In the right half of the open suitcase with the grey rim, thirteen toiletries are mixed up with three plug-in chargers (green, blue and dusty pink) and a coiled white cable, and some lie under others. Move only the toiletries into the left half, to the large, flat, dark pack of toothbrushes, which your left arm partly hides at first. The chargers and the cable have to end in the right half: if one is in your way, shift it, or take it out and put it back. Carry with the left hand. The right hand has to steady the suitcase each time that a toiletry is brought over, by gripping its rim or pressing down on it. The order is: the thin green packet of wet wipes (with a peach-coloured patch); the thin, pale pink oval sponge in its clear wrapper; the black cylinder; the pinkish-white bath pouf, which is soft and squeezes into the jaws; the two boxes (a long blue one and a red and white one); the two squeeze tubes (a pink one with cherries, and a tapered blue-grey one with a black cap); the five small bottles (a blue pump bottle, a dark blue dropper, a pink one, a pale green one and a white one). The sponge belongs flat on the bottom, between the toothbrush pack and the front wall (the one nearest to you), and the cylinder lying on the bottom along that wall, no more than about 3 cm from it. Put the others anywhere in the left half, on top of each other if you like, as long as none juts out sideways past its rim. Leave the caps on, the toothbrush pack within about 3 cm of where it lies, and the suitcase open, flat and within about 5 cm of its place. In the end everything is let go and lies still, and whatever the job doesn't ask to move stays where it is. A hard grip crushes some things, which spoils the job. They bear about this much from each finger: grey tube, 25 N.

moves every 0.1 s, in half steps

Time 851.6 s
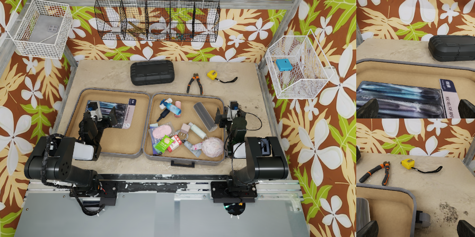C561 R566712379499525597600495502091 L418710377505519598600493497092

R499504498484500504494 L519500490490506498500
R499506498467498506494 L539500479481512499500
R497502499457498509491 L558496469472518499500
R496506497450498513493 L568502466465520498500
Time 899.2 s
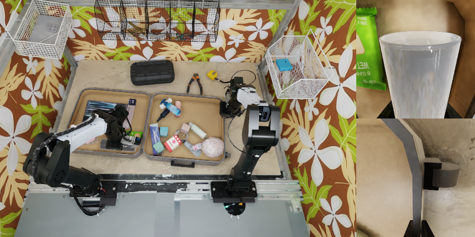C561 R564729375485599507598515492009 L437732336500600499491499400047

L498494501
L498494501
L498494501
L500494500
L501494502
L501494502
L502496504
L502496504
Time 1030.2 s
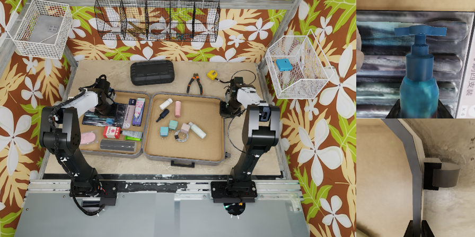C561 R564729375485599507598515491009 L421732377502599516600500491034

hold
L502500499498500501517
L500500500498500501517
L500500500498500501515
hold
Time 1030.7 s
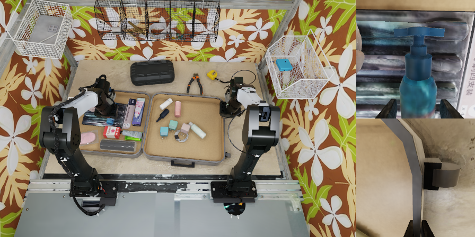C561 R564729375485599507598515491009 L421732377502599516600499491050

hold
hold
L500478500
L501456497
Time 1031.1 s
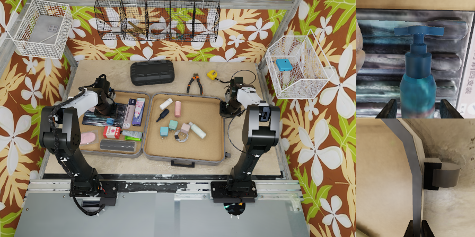C561 R564729375485599507598515491009 L421731376502599516600499491050

L506436494
L513424491
L535436488500508500500
L553454485496514502500
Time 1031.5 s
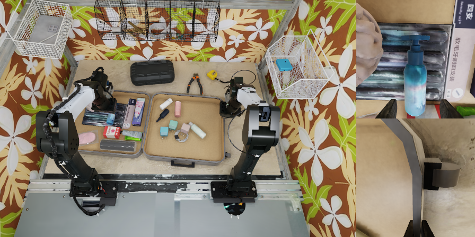C561 R564729375485599507598515491009 L423719378503598519600499490050

L574478485494520501500
L578490490494522501500
L576496493496520500500
L575504496494520501500
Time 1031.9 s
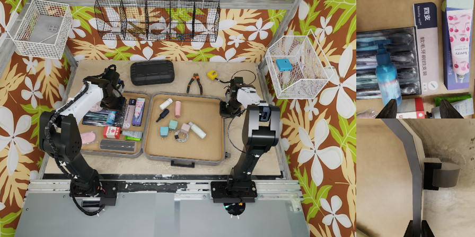C561 R564729375485599507598515491009 L436714377505598519598499478050

L579512499494520501500
L580516501492520502500
L579516499493522504500
L579514499495522503500
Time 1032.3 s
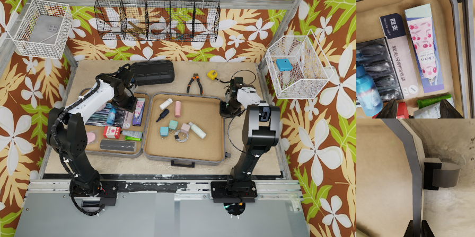C561 R564729375485599507598515491009 L449713377508598518594498467050

L579514499495522503500
L577518500493520504500
L578522501493520504500
L579526499494522506500
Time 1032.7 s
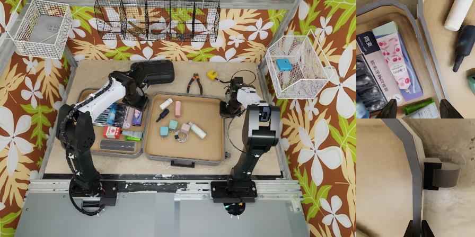C561 R564729375485599507598515491009 L462712378510598517590498456050

L578530497494522506500
L578532497494522506500
L551530498496516505500
L544534497496516505500
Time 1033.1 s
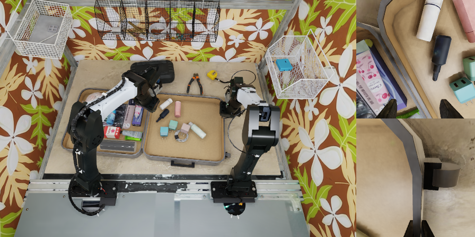C561 R564729375485599507598515491009 L473713378512598516586498448050

L540534499497516506500
L548534501497516506500
L538534498497514506500
L529534496495514507500
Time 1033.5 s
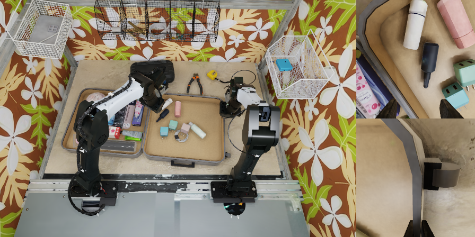C561 R564729375485599507598515491009 L479715379512598515583498444050

L521532498497512506500
L525532500497512506500
L525534496497512506500
L526534498497512506500
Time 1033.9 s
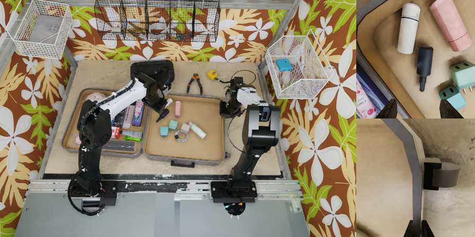C561 R564729375485599507598515491009 L482716379512598515581498442050

L523534497497512506500
L521532498497512506500
L517532498497512506500
L512530498497510506500
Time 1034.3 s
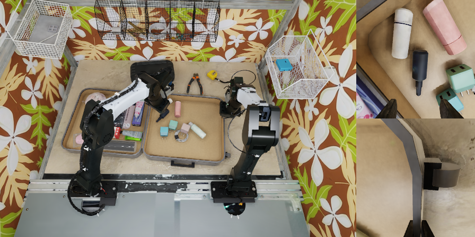C561 R564729375485599507598515491009 L484716379513598514580499440050

L507530496497508506500
L506528494497508506500
L506528494497508506500
L506528494497508506500
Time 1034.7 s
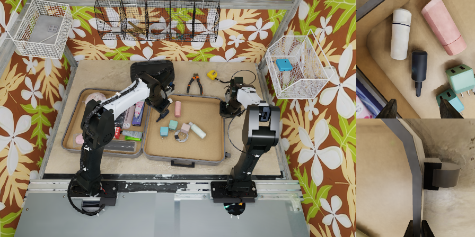C561 R564729375485599507598515491009 L485717379512598514579499438050

L505526497496506505500
L502516499
L501504502
L501496502
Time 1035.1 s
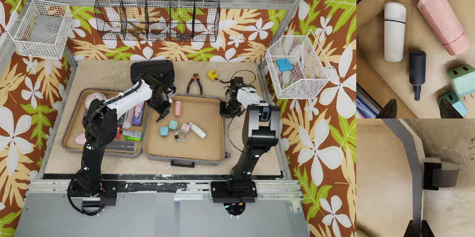C561 R564729375485599507598515491009 L485720379511599512577499437050

L501496502
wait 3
L501516502
L503534505
L505552509
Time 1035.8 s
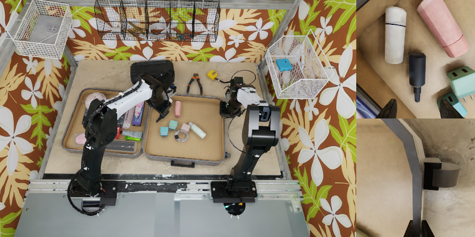C561 R564729375485599507598515491009 L486721379511599513577499437050

L504566507
L503568505
L502550504
L503538505
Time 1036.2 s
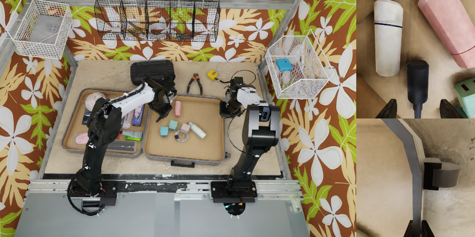C561 R564729375485599507598515491009 L486728380510599512577499437050

L502532504
L501536502
L499540498
L499542498
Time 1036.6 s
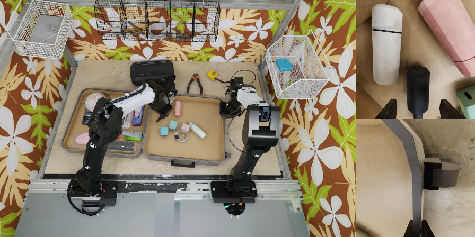C561 R564729375485599507598515491009 L487731381511598513577499437050

L499540498
L497538499
L496532497
L495526496
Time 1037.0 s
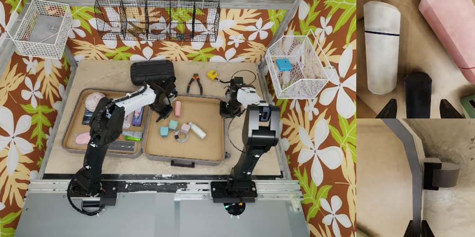C561 R564729375485599507598515491009 L488733382511598513577499437050

L495520496
L495520496
L495518496
L496512497
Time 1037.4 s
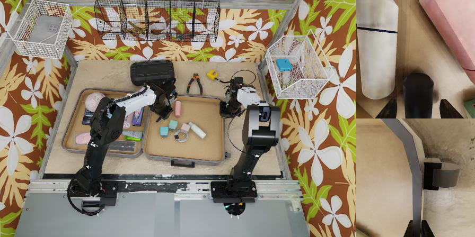C561 R564729375485599507598515491009 L487736381511599512577499437050

L499504498
hold
hold
hold
L500498500502498499460
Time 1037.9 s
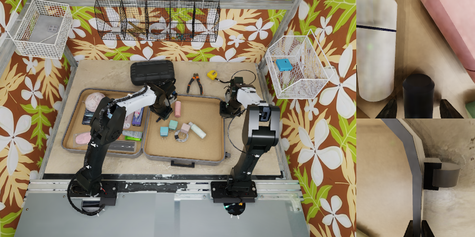C561 R564729375485599507598515491009 L487736381511599512577499437040

L500498500500498500460
L500498500500498500470
L500498500500500500474
L500498500500500500474
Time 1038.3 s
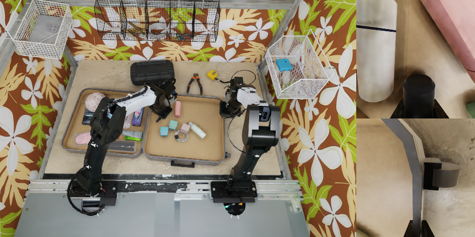C561 R564729375485599507598515491009 L487736381511599512577499437028

L500498500500500500474
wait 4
L499474498
L499452498
L496424500
L497400504
L479396511505508497490
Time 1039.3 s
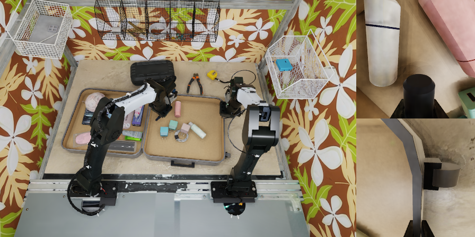C561 R564729375485599507598515491009 L487732380509599510577499437028

L462396514504518500490
L438410520503528501490
L425420529503536501490
L418436530503542501490
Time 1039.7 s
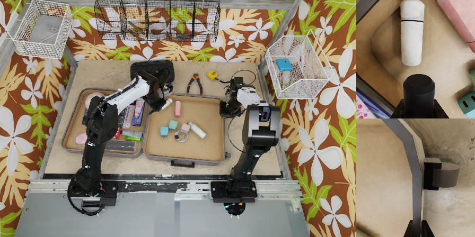C561 R564729375485599507598515491009 L480723384508599509572500431028

L422444528503548501490
L428448527504552498490
L433450527504554495490
L433456527503554494490
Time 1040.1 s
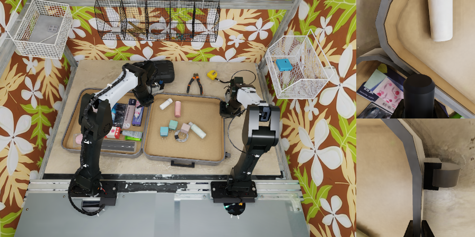C561 R564729375485599507598515491009 L464721390507600505555500417028

L431464528503554494490
L432472530503554494490
L433480527502554495490
L434492526501554493490
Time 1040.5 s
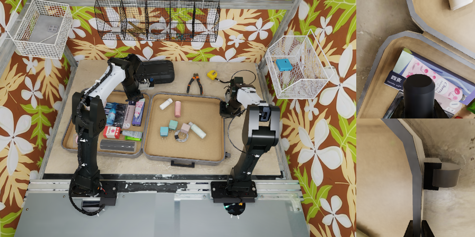C561 R564729375485599507598515491009 L453717394509599505539501408028

L434502524499556494490
L433510522496554493490
L433510522496554493490
L435508523498554492490
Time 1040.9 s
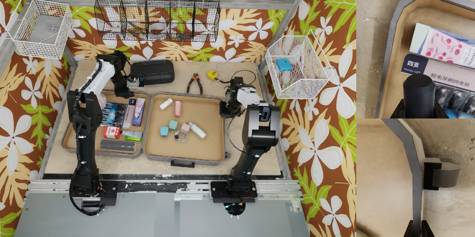C561 R564729375485599507598515491009 L438719401511599502515501401028

L436510521499554489490
L462506509497542490490
L476520502497532490490
L492532498498524492490
